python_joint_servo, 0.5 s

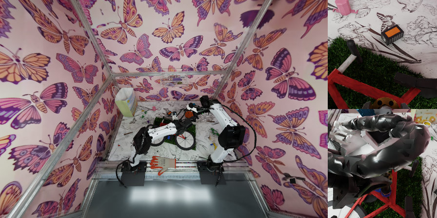R joints 7 102 94 -73 -60 -78, 331 -124 260, -1 88 -48, 100 1 1, 93. L joints -62 116 97 -52 -51 -65, 326 -25 173, 78 18 -60, 23 -97 0, 28. Camera -116 49 883, 64 1 -77, 0 -100 -2
right.servo_j([0.122, 1.773, 1.646, -1.266, -1.054, -1.365])
right.gripper.move(0.093)
left.servo_j([-1.082, 2.023, 1.696, -0.904, -0.889, -1.130])
left.gripper.move(0.028)

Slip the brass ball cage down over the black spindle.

left.servo_j([-1.081, 2.025, 1.690, -0.896, -0.884, -1.128])
left.gripper.move(0.000)
